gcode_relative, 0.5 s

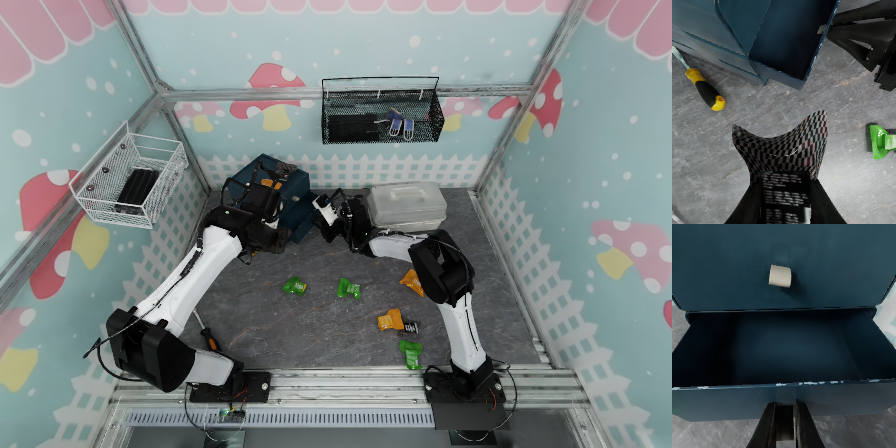R 471 98 124, 53 78 -34, 83 -56 0, 14. L 316 198 217, 45 -7 -89, -17 -99 0, 30. Camera -136 30 859, 63 0 -78, 0 -100 0

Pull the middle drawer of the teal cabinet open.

T1 G91 G1 X-31.0 Y-48.0 Z1.6 A0.0 B0.0 C0.0 S0.0
T2 G91 G1 X0.0 Y0.0 Z0.0 A0.0 B0.0 C0.0 S0.0
